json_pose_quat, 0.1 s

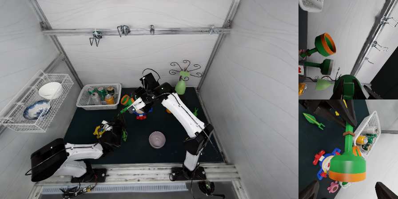R 319 3 324, 33 57 -75, 53 54 65, 87. L 290 116 254, 99 -1 14, -13 29 95, 12. Camera -135 -60 882, 65 -1 -76, -2 -100 0
{"right": {"position": [0.319, 0.003, 0.324], "rotation": [0.059, 0.327, 0.876, 0.348], "gripper": 0.087}, "left": {"position": [0.290, 0.116, 0.254], "rotation": [0.607, 0.393, 0.526, 0.448], "gripper": 0.012}}

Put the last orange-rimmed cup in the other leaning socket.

{"right": {"position": [0.324, 0.009, 0.316], "rotation": [0.060, 0.328, 0.873, 0.355], "gripper": 0.089}, "left": {"gripper": 0.000}}
